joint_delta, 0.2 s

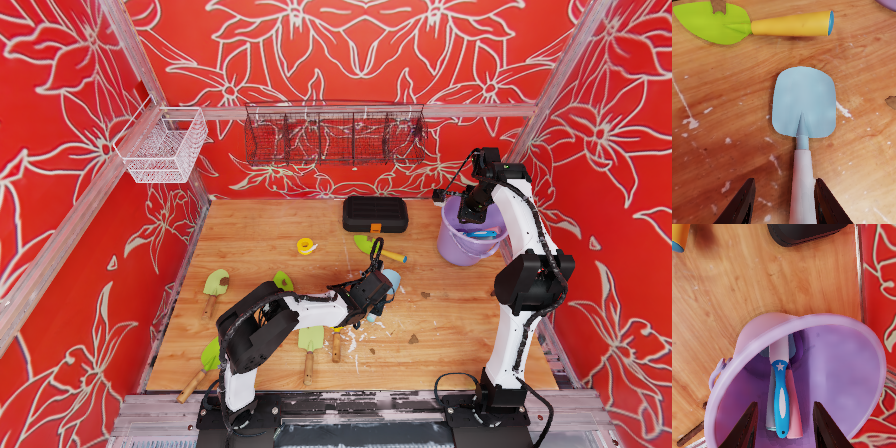R joints -2 121 128 -78 2 -73, 472 -323 218, 34 -3 -94, 89 -32 33, 41. L joints -56 108 61 -3 -17 -25, 297 -49 61, 59 -34 -74, -43 -90 7, 42. Camera -129 63 894, 64 0 -77, -1 -100 0

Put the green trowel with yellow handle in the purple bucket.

R527440416555422587501 L551477489500499525501
